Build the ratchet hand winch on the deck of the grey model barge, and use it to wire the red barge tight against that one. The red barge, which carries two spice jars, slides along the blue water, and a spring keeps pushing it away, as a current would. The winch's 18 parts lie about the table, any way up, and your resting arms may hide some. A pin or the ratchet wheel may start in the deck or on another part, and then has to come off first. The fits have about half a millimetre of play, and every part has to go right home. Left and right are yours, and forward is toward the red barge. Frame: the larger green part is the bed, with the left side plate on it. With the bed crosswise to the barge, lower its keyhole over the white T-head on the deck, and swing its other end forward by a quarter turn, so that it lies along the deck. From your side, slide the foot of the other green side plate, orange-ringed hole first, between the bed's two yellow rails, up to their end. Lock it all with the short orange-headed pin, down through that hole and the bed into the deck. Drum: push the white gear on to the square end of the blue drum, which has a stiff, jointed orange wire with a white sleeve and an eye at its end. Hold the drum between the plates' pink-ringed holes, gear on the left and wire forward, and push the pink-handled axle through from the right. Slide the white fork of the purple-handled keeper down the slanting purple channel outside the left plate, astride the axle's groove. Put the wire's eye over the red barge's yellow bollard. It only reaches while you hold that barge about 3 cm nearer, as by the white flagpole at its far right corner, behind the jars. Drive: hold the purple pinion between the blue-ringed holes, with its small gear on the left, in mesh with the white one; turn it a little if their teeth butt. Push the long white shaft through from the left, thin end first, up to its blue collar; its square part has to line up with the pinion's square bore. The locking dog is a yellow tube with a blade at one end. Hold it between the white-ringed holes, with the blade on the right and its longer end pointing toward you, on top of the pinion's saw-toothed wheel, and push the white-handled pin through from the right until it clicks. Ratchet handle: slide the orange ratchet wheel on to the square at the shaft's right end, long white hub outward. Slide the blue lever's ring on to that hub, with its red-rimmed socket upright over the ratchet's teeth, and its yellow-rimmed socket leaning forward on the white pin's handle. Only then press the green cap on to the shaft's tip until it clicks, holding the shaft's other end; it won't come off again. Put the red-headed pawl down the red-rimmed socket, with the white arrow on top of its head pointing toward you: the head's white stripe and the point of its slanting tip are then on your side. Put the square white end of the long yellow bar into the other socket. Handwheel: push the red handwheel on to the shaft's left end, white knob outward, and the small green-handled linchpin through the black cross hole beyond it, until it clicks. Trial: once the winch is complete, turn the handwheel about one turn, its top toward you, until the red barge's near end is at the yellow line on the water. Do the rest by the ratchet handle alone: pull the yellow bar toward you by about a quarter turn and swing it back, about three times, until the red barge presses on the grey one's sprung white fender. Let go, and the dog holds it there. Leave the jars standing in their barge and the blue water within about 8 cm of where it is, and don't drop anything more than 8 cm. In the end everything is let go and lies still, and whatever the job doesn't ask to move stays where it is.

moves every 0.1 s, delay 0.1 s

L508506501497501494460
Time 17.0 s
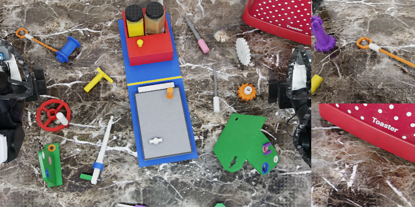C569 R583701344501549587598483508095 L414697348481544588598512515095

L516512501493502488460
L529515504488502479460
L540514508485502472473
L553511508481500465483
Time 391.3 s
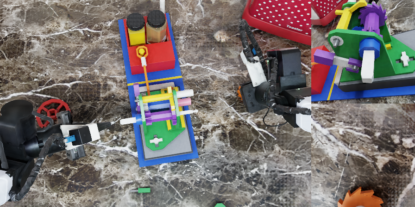C569 R558709336481586548593500537034 L474690309588531536523539411000

R499508500
R499509499
R500509499
R500508498
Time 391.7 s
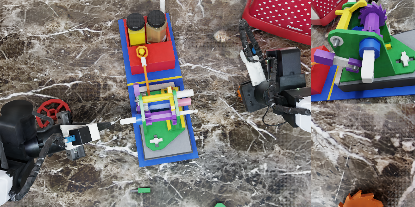C569 R558709337481585548593500537034 L474690309588531536523539411000

R500506498
R500504497
R500504497
R500503496
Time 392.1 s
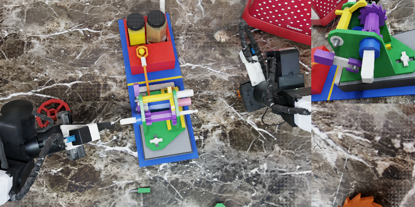C569 R558710338481585549593500537034 L474690309588531536523539411000

R500503496
R500503496
R500503496
R500503496
R500503496
R500503496
R500503496
R500503496497499500466
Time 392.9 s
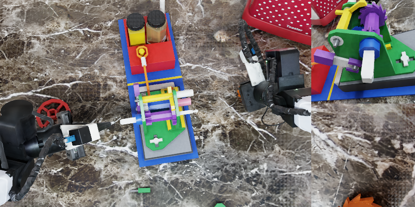C569 R558710338481585549593500537034 L474690309588531536523539411000

R500503496497499500466
R502503497498500499484
R503503497498500498484
R503503497498500498484
R503503497
R502503498
R502502498
R502502498
R501502498
R501502498
R501502498
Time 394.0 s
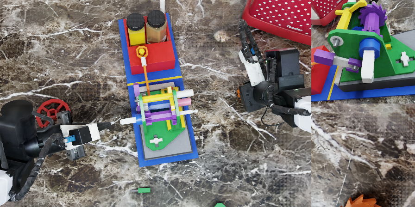C569 R557710337479585549593501538017 L474690309588531536523539411000

R501502499
R501502499
R501502499
R501502499
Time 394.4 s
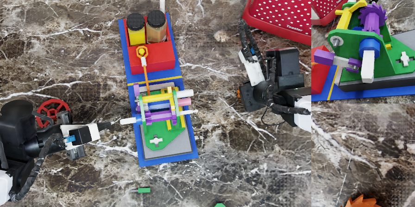C569 R557710337479585548593501538017 L474690309588531536523539411000

R501502499
R501502499
R501496496498501500490 L504500501
R501491493496501500490 L508499502
R498478495497503505490 L512499503
R494466498499505510490 L513499504
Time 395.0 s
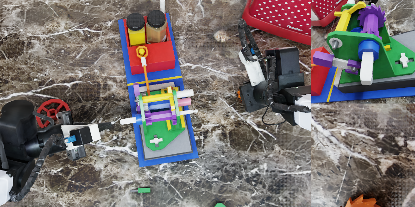C569 R557710336480587545593502538017 L475690308589531535522539411000

R485461503501512524490 L511499505
R475456512505518536490 L508499505501498500500
R468453517507522547490 L507499505
R464453515506524553490 L506499505501498499500
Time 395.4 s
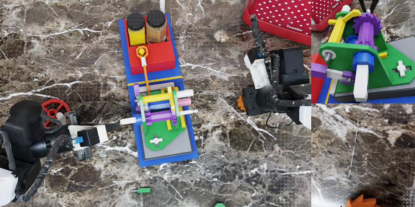C569 R556708330473589537595519525017 L479689308589530534520539410000

R462452512503522556490 L504499505
R461448513501520557490 L502500505
R462443512499517557490 L501501504
R463440509498515557490 L501502503
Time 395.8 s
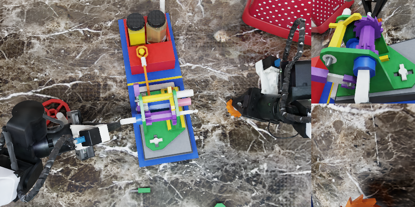C569 R549707326447576538580559493017 L480689308590529534521540411000

R466438504495511555490 L501503503
R469437500493507554490 L501503502
R473437499493503549490 L500502502
R477440496493500545490
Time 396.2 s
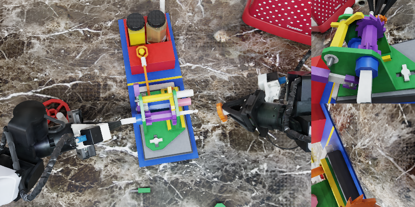C569 R541703321424554536542583464017 L480689309589529535522540411000

R481445496496498537490
R484451497498497530490
R482457501504496521490
R478462503510496514490
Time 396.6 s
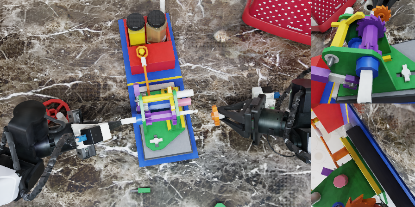C569 R537697316412535533513583446017 L480689309589529535522540411000

R476467503513495510490
R477470502514494507490
R486470507515496506490
R492470510516498505490
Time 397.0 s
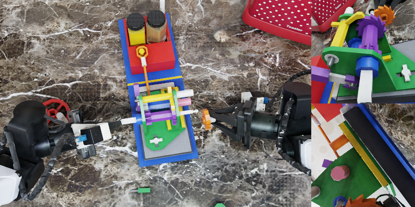C569 R531696314409531529510581443017 L480689309589529535522540411000

R495471511516499505490
R495472510515498504490
R495472509515498504490
R496472509515497504490
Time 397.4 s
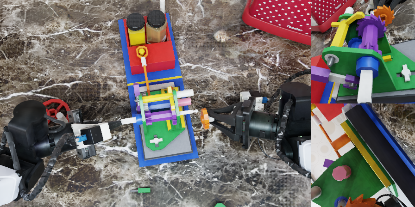C569 R530696314409530529509582443017 L480689309589529535522540411000

R496473510515498504490
R496475509514498504490
R497478508512498503490
R498484506510498502490
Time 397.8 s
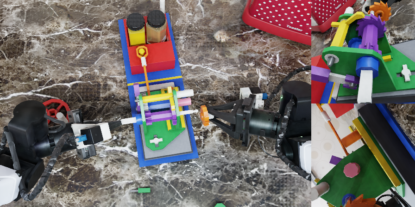C569 R530692315409527531508585448017 L480689309589529535522540411000

R499489504507499501490
R499495503504499501490
R500498501
hold
